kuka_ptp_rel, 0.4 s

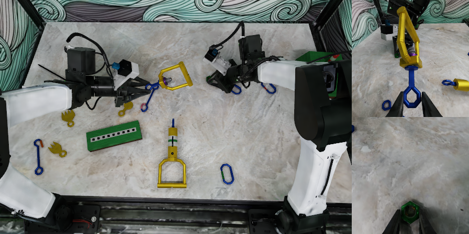R joints 11 124 78 -14 -31 -41, 469 -127 15, 32 59 -74, 87 -49 -2, 24. L joints -10 102 52 6 60 44, 360 91 128, 20 -92 -33, -98 -18 -8, 24. Camera -2 -18 698, 42 3 -91, 2 -100 -2

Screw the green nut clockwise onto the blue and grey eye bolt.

R: PTP_REL {A1 0.50, A2 -7.75, A3 -1.63, A4 -4.19, A5 0.81, A6 8.10}
R: GRIP(0.0)
L: GRIP(0.0)
